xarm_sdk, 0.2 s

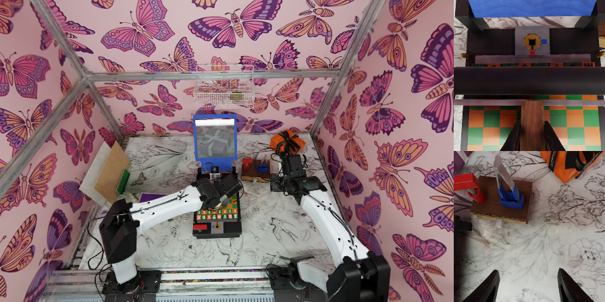R 316 -267 178, 57 0 -82, 0 -100 0, 60. L 284 -7 128, 51 0 -86, 0 -100 0, 22. Camera -93 -46 888, 63 -1 -78, -2 -100 -1
right.set_servo_cartesian([316.0, -266.8, 177.5, 179.8, -34.4, 0.3])
right.set_gripper_position(551)
left.set_servo_cartesian([284.0, -6.6, 127.5, 179.9, -30.9, 0.3])
left.set_gripper_position(201)

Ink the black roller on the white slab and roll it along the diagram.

right.set_servo_cartesian([315.9, -266.8, 177.7, 179.8, -34.5, 0.3])
left.set_servo_cartesian([292.9, -7.9, 119.9, 180.6, -29.4, 0.4])
left.set_gripper_position(100)
